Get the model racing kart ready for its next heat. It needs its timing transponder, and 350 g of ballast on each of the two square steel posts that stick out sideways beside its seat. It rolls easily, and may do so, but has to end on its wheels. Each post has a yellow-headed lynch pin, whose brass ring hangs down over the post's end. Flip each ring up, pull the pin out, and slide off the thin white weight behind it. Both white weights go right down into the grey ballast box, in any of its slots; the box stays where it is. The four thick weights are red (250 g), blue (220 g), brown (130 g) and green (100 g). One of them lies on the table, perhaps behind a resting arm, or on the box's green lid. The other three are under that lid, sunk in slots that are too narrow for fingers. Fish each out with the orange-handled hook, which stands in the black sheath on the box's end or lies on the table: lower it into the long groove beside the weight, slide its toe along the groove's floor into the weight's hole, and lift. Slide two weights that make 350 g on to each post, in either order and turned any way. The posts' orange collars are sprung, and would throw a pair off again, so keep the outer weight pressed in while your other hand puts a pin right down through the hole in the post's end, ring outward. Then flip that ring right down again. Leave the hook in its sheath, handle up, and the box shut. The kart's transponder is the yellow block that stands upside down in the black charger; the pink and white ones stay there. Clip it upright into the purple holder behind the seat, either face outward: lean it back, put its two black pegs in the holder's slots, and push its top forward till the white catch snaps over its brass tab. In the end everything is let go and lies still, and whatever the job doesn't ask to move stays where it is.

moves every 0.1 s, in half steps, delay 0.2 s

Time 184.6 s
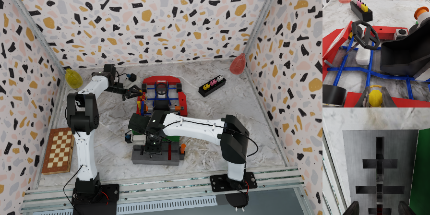C558 R486706325486599499504501600050 L474701401589545507509498400014

L500512496
L500512496
L500512496
L500510496
L500506498
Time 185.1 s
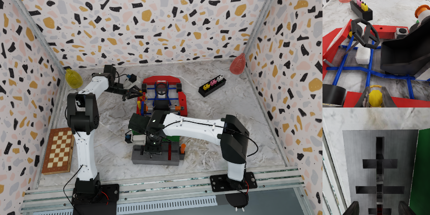C558 R486706325486599499504501600050 L474703401589545507509498400014

hold
hold
hold
hold
R512492497 L500506500
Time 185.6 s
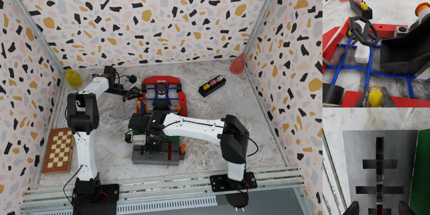C558 R486706325486599499504501600050 L474704400589545507509498400014

R522482496498500496500 L500512500
R539458491 L498518500
R553442488 L498522500
R553440490 L498518500
R555434494500500498500 L498514500
R556432496500498500500 L498512500
R563432495 L496514500
